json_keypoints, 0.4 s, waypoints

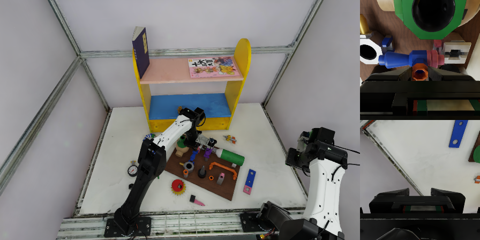R 186 -424 215, 33 -23 -91, 49 87 -4, 40. L 343 -24 100, -12 -22 -97, 89 -45 0, 21. Camera -118 62 877, 65 -1 -76, -3 -100 -2
{"right": {"points": [145.6, -395.9, 324.7, 171.3, -449.6, 216.3, 200.2, -397.6, 213.8]}, "left": {"points": [356.5, 2.5, 215.9, 360.9, -33.2, 99.6, 324.1, -14.4, 99.8]}}

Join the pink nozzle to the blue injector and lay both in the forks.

{"right": {"points": [147.3, -395.7, 329.2, 174.5, -450.2, 221.6, 203.7, -397.8, 219.2]}, "left": {"points": [356.1, 6.2, 210.5, 354.5, -27.9, 94.5, 327.1, -14.0, 94.8]}}
